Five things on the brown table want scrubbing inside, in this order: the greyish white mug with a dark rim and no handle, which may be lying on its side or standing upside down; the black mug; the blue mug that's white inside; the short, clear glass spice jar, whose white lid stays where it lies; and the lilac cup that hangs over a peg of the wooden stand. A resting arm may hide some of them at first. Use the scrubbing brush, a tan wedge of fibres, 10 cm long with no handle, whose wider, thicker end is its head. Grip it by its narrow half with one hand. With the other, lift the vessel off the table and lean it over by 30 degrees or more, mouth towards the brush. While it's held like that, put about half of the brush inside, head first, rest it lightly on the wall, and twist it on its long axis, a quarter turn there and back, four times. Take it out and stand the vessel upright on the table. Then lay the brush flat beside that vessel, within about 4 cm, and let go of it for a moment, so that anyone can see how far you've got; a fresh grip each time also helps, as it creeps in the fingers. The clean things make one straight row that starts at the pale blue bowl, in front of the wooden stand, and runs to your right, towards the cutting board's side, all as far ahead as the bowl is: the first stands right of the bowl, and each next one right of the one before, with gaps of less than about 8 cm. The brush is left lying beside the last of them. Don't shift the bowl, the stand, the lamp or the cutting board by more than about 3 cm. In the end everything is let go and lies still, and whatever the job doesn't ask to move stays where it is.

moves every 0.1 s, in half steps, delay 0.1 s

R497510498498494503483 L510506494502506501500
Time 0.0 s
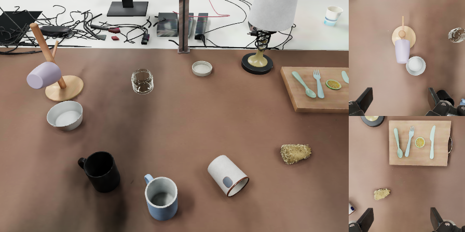C550 R635566391495600496600505500088e634505275 L387556406502600501600498497087e373508288

R496522495497486505483 L523514488502510501500
R491554495491472508487 L551530472504522505500
R489578496488460509500 L568540463505532507500
R487606499478450506500 L592554452505540515500
R485618503476444502500 L602562448503542518500
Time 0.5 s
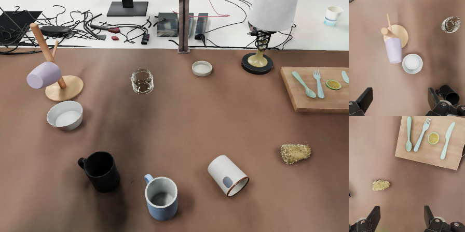C550 R633581389492598484595512528071e633508282 L401564399498600504596503473087e375506282

R484618504472446500500 L608566444500542521500
R485610505472452500500 L606564448497542521500
R490598501474456506500 L602560450496542523500
R490594501476460509500 L607560451494542522500
R489588496479464516500 L607562451494542519500
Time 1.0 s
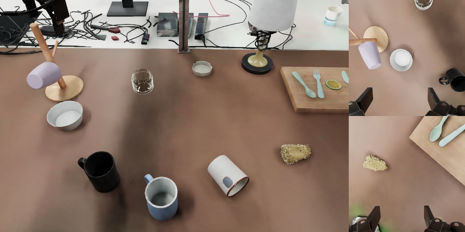C550 R628611389501591459574527562071e630518300 L430581384480598505576518437087e382506280

R486586492481466521500 L605562450492540518500
R484576488486470529500 L603560449493540517500
R485572487489474531500 L606560448494542515500
R484560484496480535500 L604558447493542512500
R484554479500484537500 L604562447494542510500
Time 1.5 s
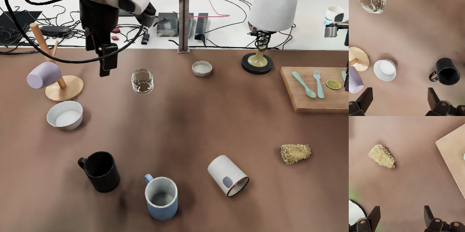C550 R624631385492585448545550574071e632526310 L458597370470595508543521412087e391511286

R485544478505486540500 L604562447495544509500
R487540479505486540500 L604562447496544507500
R485534478509488540500 L604562444497544505500
R483534477511490541500 L604562444501544503500
R484532475516492541500 L605564442503546502500
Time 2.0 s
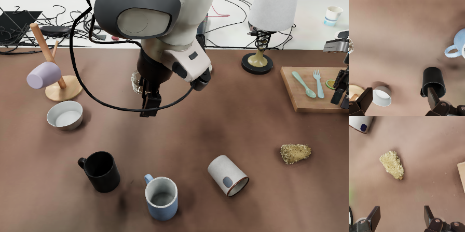C550 R621642380468581450516557581071e638526310 L486614354469594518503519402087e403518292

R485528473517492542500 L603564441503548502500
R484526475521492544500 L603566441504548500500
R483526474522492545500 L603566441506546501500
R484528472524492546500 L601564440508548502500
R484528472527492545500 L604562440510548503500
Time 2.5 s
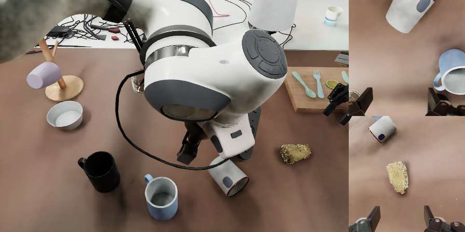C550 R617649373441570460488542590071e646525308 L512631338479592533459523412087e417527293

R483530474530490547500 L606564441511548504500
R483534474533490547500 L604564444511548509500
R483538477529490542500 L593556450509540512500
R488538481527492537500 L583548460506534513500
R489528491520492525500 L556526479506522510500
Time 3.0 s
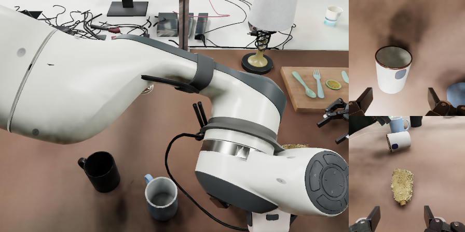C550 R613658366420552469469508595071e655529309 L537647322488588546426524437087e432541290

R491520495513494517500 L536516489503514506500
R495506501506496506500 L513504498502506504500
R496500502 L506500501
hold
hold
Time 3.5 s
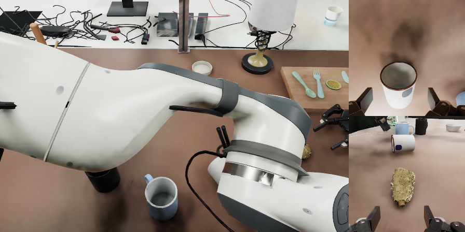C550 R612660365418548470466500594071e658533311 L542649321489587549422523442087e437548288

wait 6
R489504496 L498508511500502500500
R478508490 L500516521500504500500
R456520480500498500500 L499540534498506499500
R444526473 L498556540
R444528477e501508505 L494554534
R456526484e511512504 L498542524
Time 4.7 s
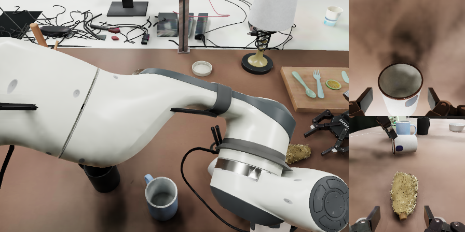C550 R601665360418548469465501594071e657533312 L540659329490587549420522444087e438552290

R474518492 L499524513
R484516491 L500520512
R484510495 L500514507
R488508497 L501508505
R496504500e514508499
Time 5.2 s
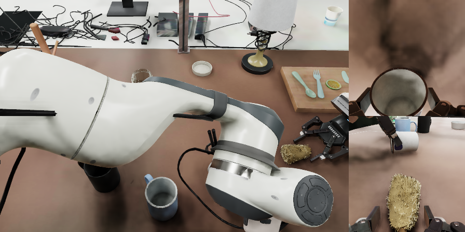C550 R596668358418548469465501594071e658534313 L540664331490587549420522444087e439555292

Re517508498
hold
hold
hold
hold
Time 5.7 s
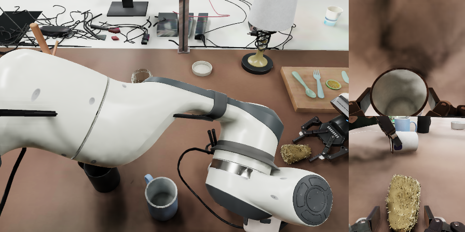C550 R596668358418548469465500594071e659535312 L540664331490587549420523444087e439555292

R503502502
hold
hold
R500504500
R500508500
R500510500
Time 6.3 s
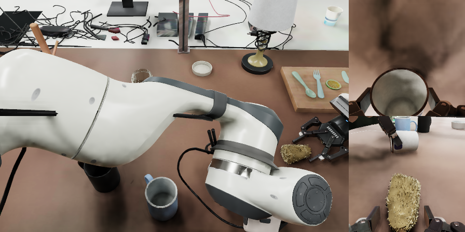C550 R596669358418548469465501594071e660535313 L540664331490587549420523444087e439555292

R502512501
R502514501e524516502
R500500500
R500500500500500500500
hold
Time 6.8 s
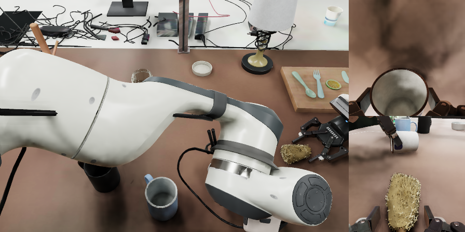C550 R597669358417547469465500594071e663537312 L540664331490587549420523444087e439555292

hold
hold
Re484496504
Re484496504
hold
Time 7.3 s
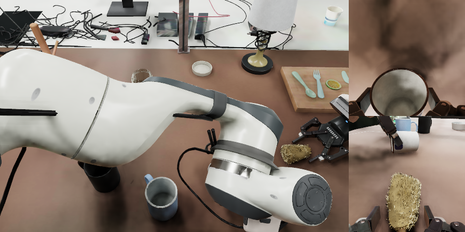C550 R596669358418547469465500594071e662537313 L540664331490587549420523444087e438555292

hold
hold
hold
hold
hold
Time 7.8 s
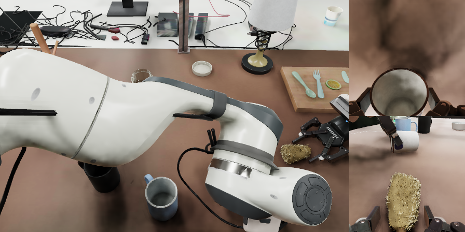C550 R596669358418547469465500594071e661536313 L540664331490587549420523444087e438555292

R496500500501500498460 L500500500500500500460
R494498499501500498460 L498500499499500502460
R494500499501500498460 L498500499500500500460
R497502501501500498460 L500500500500500500460
R502502501500500500460e521506496 L500500500500500500460
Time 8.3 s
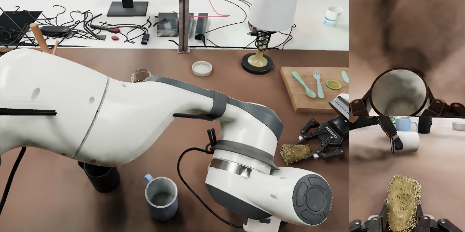C550 R595668358418548469465500594043e661536312 L540664331490587549420522444077e438555292

R502502501501500498460e524508495 L500498500500500500460
R505494503500500500460 L500490500
R508486502500500500460 L500480500
R509462505495502497490 L499458502
R508442507490504497490 L495442504498498499490
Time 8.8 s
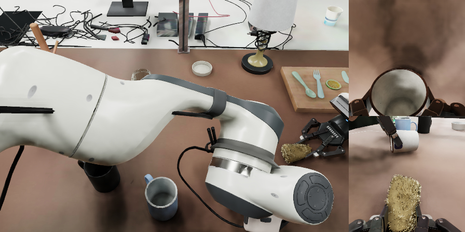C550 R596666359418548469466501594043e662534311 L540661331490587549420523444077e436552293

R480432511476512493490e487462474 L474440524495490493490
R451436513465520489490e479470481 L456450544492484486490
R416448514458524485490 L432470570490478481490
R401450515454526483490 L425480579489476480490
R390456515452528484490 L417486579491474479490
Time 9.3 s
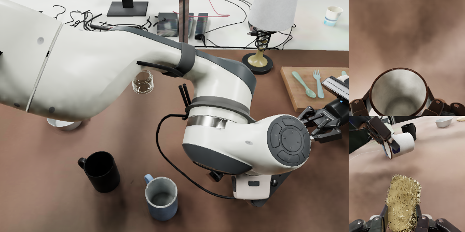C550 R582651362417547469484534593043e655527307 L528649345494590542434528431077e425540298

R392460516452528484490 L420486579492472477490
R394462515452530486490 L418488578494470478490
R394460515452530486490 L417488579494470478490
R391462513452530486490 L416484581496468475490
R390462515451530485490 L415480580497468473490
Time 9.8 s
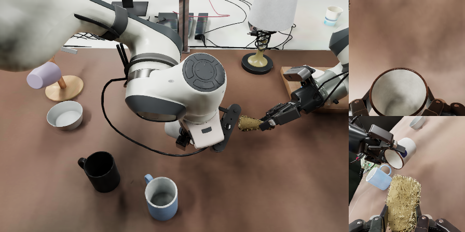C550 R554641365415544471514572568043e643525308 L507646367502593537463535414077e409529304

R390460515450530487490 L421478572498470476490
R390458515449532489490 L433478565496472479490
R388456514447532488490 L458484541496480486490
R388456514444532489490 L474488524496488491490
R402460513450528490490 L493494508498496496490
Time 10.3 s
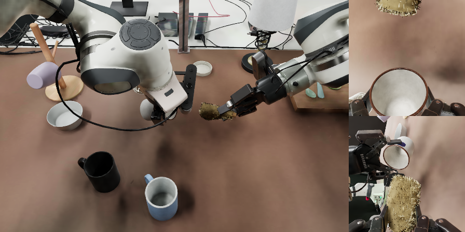C550 R525631368412541475537591519043e633525309 L492642381509593535488536408077e398524306

R420464514457524494490 L499496502
R452474512470516496490 L502496501
R467482509482510499490e484502500 L503496499
R488492505492504498490 L502496501
R496494500 L502496501
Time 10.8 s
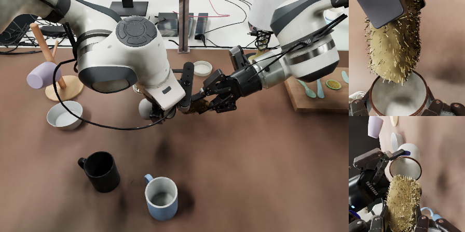C550 R512626370411539477542591492043e627526310 L492642381510593535488536407077e398524306

R502494501
R503496502
R502496501
R500496500
R502496501
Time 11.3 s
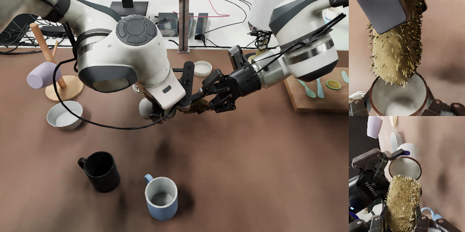C550 R512626370411539477542590492043e626526309 L492642381510593535488536407077e398523306

hold
hold
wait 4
R495504501
R489506503
R474514508
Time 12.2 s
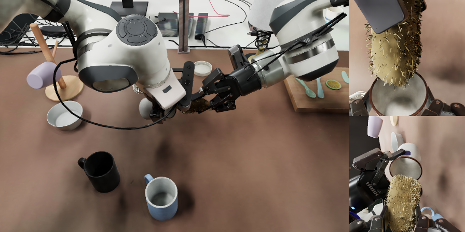C550 R512626370411539477542591492042e626527310 L492642381510593535488536407077e398523306

R463520513
R451528518
R448534518
R457532519
R465528517
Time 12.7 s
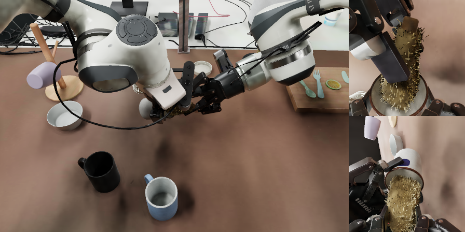C550 R501633373411539477542591492042e622534316 L492642381510593535488536407077e398523306

R476520514
R481520510
R488516505
R493512505
R498508503
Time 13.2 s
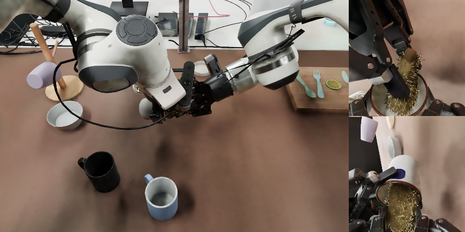C550 R497637375411539477541591492042e619539319 L492642381510593535488535407077e398523305

R499506502
R500504500
hold
hold
R500500500480512507490
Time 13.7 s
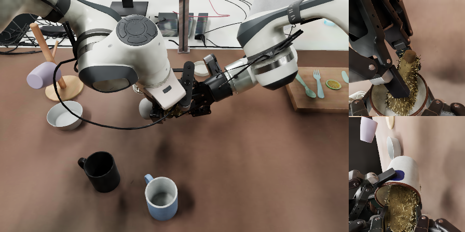C550 R497637375411539477542591492042e620541320 L492642381510593535488536407077e398523305

R499498497458522513490
R499494495428536525490
R497492494406544531490
R495488493401550535490
R495486493402550534490
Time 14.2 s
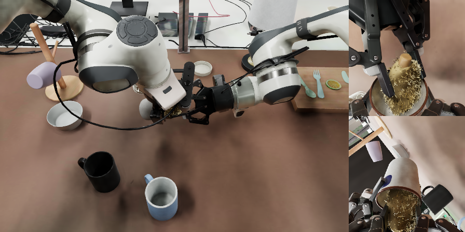C550 R496636376400507494510566426042e626547324 L492642381510593534488535407077e398523305

R494484494401548531490 L498498503
R494482499401548531490
R494486499423538525490
R495488497445528519490
R494488494473512510490e503496499
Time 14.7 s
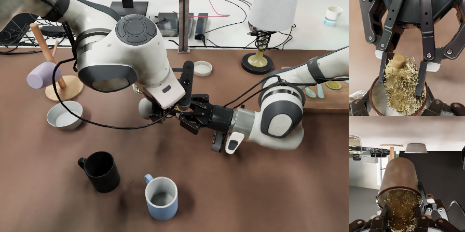C550 R495633377406493533468493406042e635553328 L491641381509593535488536407077e397523305

R495492493494504503490e495492497
R495492493 L503502499
R497494494 L503502499
R497494494
R497494494
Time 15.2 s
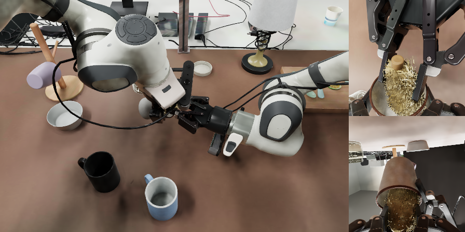C550 R495633377406493535466490406042e635553328 L491641382509593535488536407077e397523305

R496496495
R496496495
R495496493522488494490
R496498491542478487490
R499506490571462476490
R499512486593454470490
R502516489600448467490
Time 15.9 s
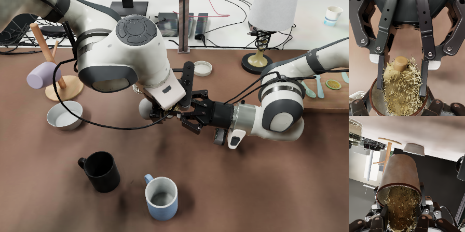C550 R495633376400497509490542410042e630549326 L492642381510593534488535407077e398523305

R502518492598450466490
R506520497598450466490
R507518500600450467490
R505514503578460473490
R507514504556474479490
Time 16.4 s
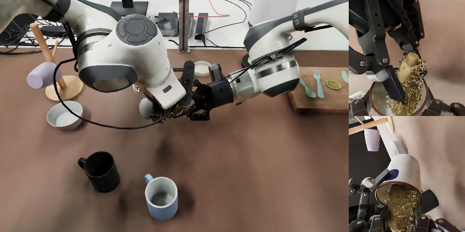C550 R496636375408533478537591479042e621542321 L492641382510593535488536407077e398524306

R504508500506498497490
R504502500465518510490
R503498499427536527490
R499492497408546532490
R498490496402550534490e540532523
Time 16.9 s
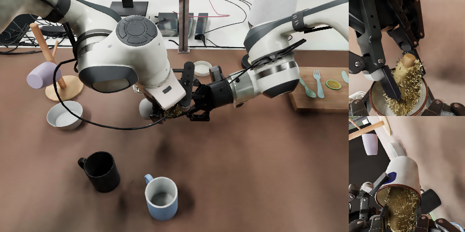C550 R496636375402515487520578441042e623544322 L492642381510593534488535407077e398523305

R493486496401548531490
R492486498401548531490
R494486499400548533490
R500490500423540525490
R497488498446528517490
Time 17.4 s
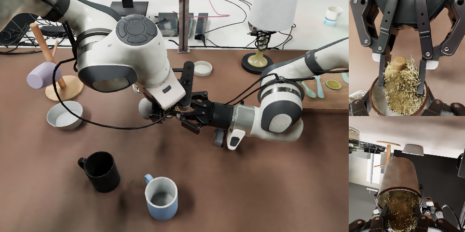C550 R495634377404493528471502404042e631550326 L491641381509593535488536407077e398523305

R494490494495502501490
R494496490536482489490 L502504501
R499506490573462477490 L503502502
R500512488593452470490 L503502502
R500516488597448468490e445470480 L503502502
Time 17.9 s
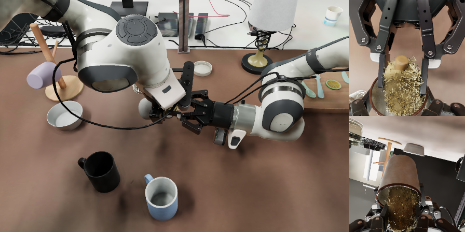C550 R495633376400497509490542410042e629548325 L491641381509593535488536407077e398523305

R502518492598450466490e442466476
R505518496600450467490
R507518500598450466490
R508516502578462473490
R507514504556472479490
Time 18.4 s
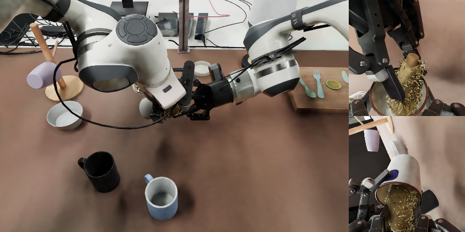C550 R496636375408533478537590479042e619541320 L492641382510593535488536407077e398524306

R504508500505496499490
R503502502464518511490
R503498499427536527490
R500494496408546532490
R496488495402548534490
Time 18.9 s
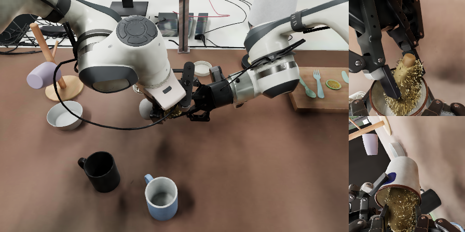C550 R496636375402515486520578441042e621543322 L492642381510593534488535407077e398523305

R493486496401550531490
R492484498401548531490
R494486499401548531490
R497488501423538525490
R496488500446528517490e512498500
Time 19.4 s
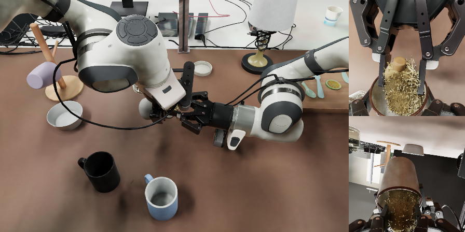C550 R495634377404493528472503404042e629549326 L492642381509593535488536407077e398523305

R495492497495502501490e492488493
R494496490536484489490
R499504490573462477490
R499512486592452472490
R502516489598446466490
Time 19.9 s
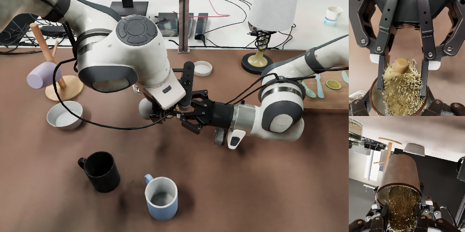C550 R496634376400497509490542410042e626546324 L492642381509593535488535407077e398523305

R501516491598450466490
R505518496598450466490
R505518499598450466490
R507516504578462473490
R505512503558474480490
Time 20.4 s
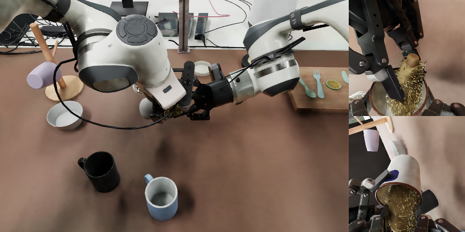C550 R496636375408533478538590479042e617541320 L492641382510593535488536407077e398524306

R505508499505496499490 L499502497
R504502500464516511490
R503498499427536527490
R499494497406546531490
R497490494402548534490
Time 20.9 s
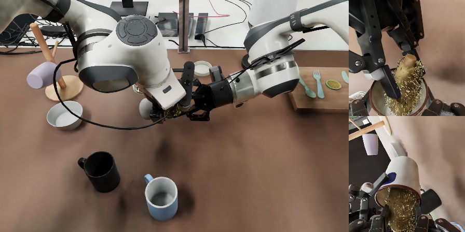C550 R496636375402515486520578440042e619542321 L492642381510593534488535407077e398524306

R493486496403548532490
R492484498401550531490e529510510
R493484500401550531490e525504505
R496486500423538525490
R497486498445528519490
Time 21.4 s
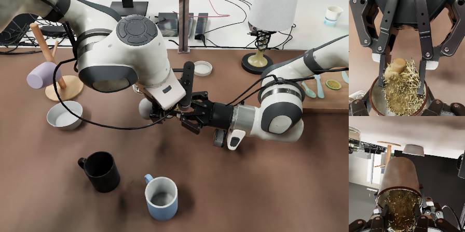C550 R495634377404494529471503404042e626547324 L492642381509593535488535407077e398523305

R498492496494502503490
R496496491536484489490
R497504489573460477490
R498510487593452470490
R500516488600448467490
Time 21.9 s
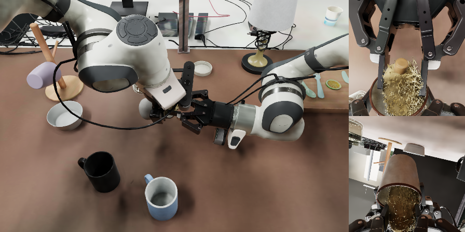C550 R495633376401496514485533407041e626546324 L492642381509593535488535407077e398523305

R501516491597450468490
R505520496598450466490
R507518500599450465490
R506514501578462473490
R506512501556472479490
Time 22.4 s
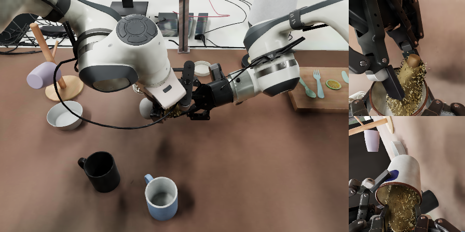C550 R496636375408533478538590479041e616540318 L492641382510593535488536407077e398524306

R506512501527486493490 L498502496
R507506504506496497490
R503504502
R503502502
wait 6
R505498499 L494504503
